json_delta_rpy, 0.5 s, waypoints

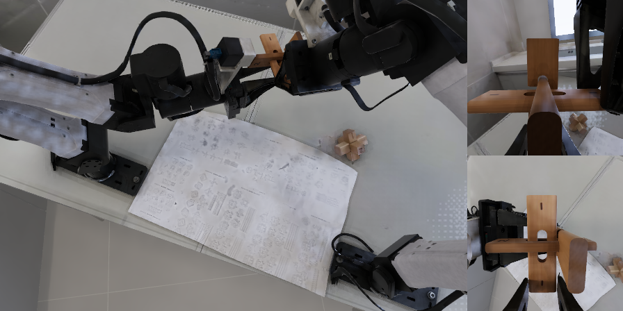R 175 -20 279, 17 48 -86, 63 -72 -28, 27. L 210 15 232, 61 -79 1, -79 -61 -12, 27. Camera -136 -52 715, 35 14 -93, 37 -93 0

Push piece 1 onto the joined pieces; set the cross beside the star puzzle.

{"right": {"position": {"x": 1.5, "y": -10.2, "z": -2.9}, "rotation": {"roll": -0.5, "pitch": 0.1, "yaw": -0.9}, "grip": 0.00}, "left": {"position": {"x": 2.1, "y": 1.4, "z": 0.9}, "rotation": {"roll": -0.5, "pitch": 0.2, "yaw": 1.8}, "grip": 0.00}}
